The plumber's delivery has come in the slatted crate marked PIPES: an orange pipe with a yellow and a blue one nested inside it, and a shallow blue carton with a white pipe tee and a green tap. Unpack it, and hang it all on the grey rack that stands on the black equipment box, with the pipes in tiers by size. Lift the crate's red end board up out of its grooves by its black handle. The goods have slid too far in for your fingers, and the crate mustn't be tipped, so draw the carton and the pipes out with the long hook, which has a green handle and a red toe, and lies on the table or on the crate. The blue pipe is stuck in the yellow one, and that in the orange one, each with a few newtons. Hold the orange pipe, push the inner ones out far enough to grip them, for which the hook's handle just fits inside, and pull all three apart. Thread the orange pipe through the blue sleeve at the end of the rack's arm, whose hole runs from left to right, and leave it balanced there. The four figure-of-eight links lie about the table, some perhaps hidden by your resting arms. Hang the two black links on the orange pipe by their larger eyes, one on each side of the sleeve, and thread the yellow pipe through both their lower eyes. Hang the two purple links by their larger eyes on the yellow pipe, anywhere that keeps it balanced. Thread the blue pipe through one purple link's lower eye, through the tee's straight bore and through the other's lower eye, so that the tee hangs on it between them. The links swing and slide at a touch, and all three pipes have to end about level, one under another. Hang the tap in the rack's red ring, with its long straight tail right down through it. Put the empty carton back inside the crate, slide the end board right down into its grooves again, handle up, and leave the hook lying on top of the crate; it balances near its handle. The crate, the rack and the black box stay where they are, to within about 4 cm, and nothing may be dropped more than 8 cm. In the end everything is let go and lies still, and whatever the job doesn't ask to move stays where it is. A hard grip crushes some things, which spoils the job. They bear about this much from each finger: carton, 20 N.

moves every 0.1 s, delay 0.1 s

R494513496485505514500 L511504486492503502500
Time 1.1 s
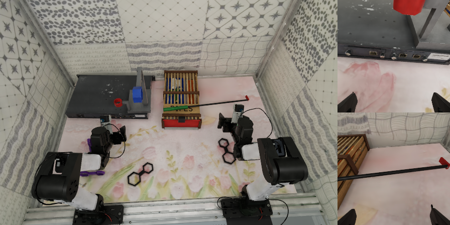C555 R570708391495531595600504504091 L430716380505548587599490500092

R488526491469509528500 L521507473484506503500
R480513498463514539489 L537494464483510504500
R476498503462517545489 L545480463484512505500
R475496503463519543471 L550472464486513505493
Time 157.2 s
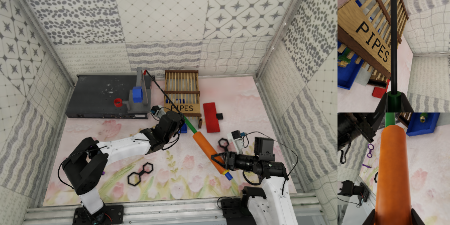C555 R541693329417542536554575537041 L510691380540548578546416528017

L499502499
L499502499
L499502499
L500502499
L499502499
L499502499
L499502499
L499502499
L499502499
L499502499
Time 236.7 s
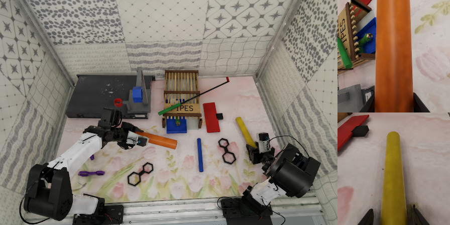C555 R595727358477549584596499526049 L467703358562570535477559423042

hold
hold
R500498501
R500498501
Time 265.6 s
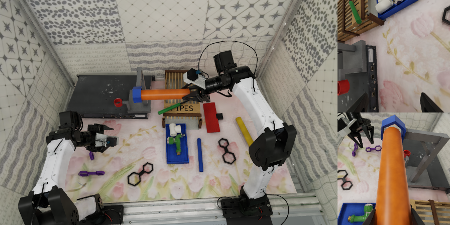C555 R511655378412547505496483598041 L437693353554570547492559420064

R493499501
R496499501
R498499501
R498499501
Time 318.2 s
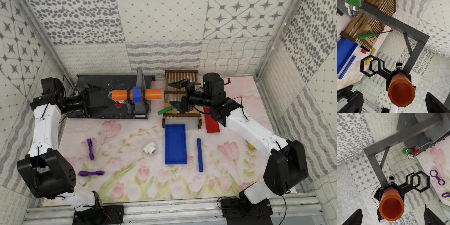C555 R501657382415526546507592462077 L433660379583536543510414551077

R572548476532504463500 L452572471498505552494
R572549477530502461500 L450573469496509554478
R572552477528501460500 L448571466494512555481
R571553476525499459487 L446566466492516555476
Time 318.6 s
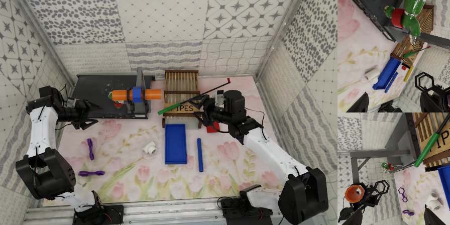C555 R523669374427535558536593490077 L421680372559571539550431552058

R569554475523497459487 L445564466490520555485
R567552475521495458488 L448561469487523552489
R566552474519494458495 L451559471485525550500
R564551473517491459500 L464550474485523538500
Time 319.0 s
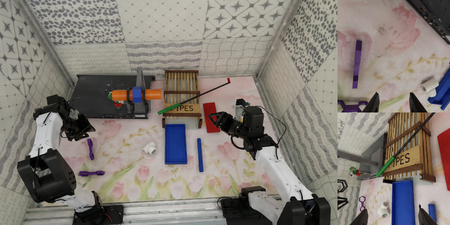C555 R547683368444544570569572510062 L408700362522595521584471545037

R562551473515489459500 L474545475485519528500
R561551474512488460500 L482528484490512518500
R560550474510488461500 L488517490493507511500
R560551473507489465500 L491508496495504506500
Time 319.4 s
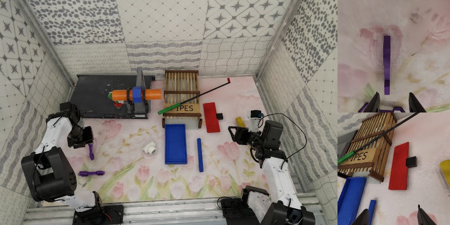C555 R571697363462552577591538519061 L403712355499600508595499532036

R559552473504491468500 L494505496496502503500
R549547475502492474500 L496505495495502501500
R540540479502492478500 L498505495495501501500
R520523487503492485500 L499505495496501500500
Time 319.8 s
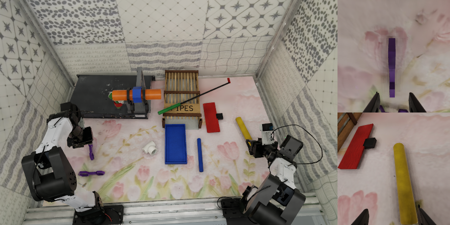C555 R593713356478560577597510520061 L402713355495600507595502530036

R504512493503492492500 L499502496497500500500
R493504497503493496500 L500500496
R491504497502496500500 L501500497
R491506496501498502500
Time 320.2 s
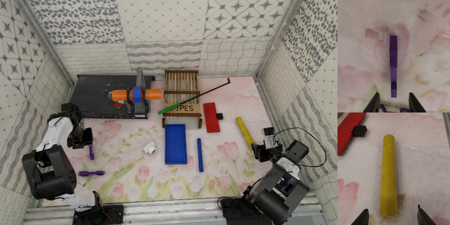C555 R598716354481560578597497525061 L402714354495600505596503529036

R491506495500499504500
R492506495500499504500
R495503497
R497502498
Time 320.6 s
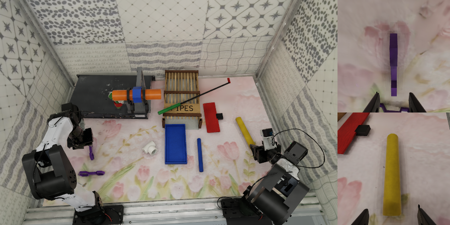C555 R597717354479559578596498527061 L402714354495600504596503529036

R499501499
hold
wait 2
R503498502500501499500 L498507505502500500494
R507496504502502497500 L497515508504500501494
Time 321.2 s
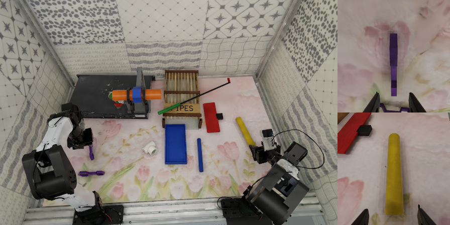C555 R596718353478559578596499527061 L402714354495600504596503529034

R507504513502503497492 L498524507504500501493
R506510519503503497492 L499529504
R505513519502503497495 L499523503
R504514514500502497500 L499519504501500500500
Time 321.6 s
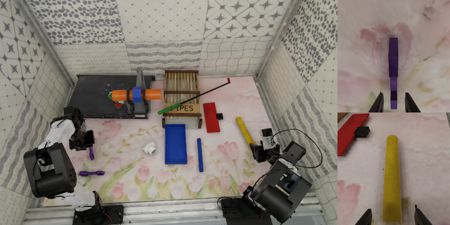C555 R596720356479558579596499527053 L402720355495600505596503529027

R506510512500502497500 L499516503
R504511509500502498500 L500516501
R502511506 L500514499
R502510504499502498500 L500512499
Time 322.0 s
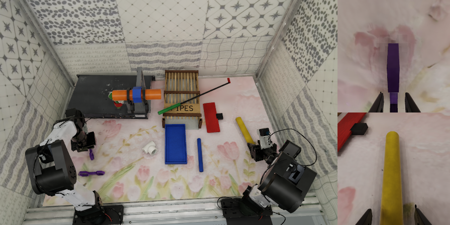C555 R596724358478558579596500527053 L401724355495600505596503529027

R503509504499501498500 L500510500500500500500
R502509504 L500511498
R501511503498501498500 L500511498
R500510503 L500511497499500500500
